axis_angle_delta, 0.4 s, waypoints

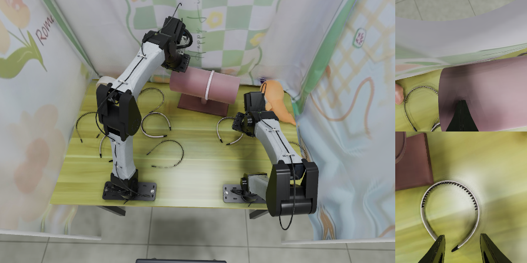R 259 -207 89, 42 4 -91, -31 -93 -18, 41. L 457 51 214, 47 -17 -87, -35 -94 0, 0. Camera -185 -21 885, 46 0 -89, 2 -100 2

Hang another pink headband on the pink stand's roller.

right position: 0.1 -1.4 -2.5; rotation: -0.62 0.73 -0.27 5.3; gripper: 4.2
left position: -0.8 0.0 -2.9; rotation: 0.35 0.93 -0.13 4.9
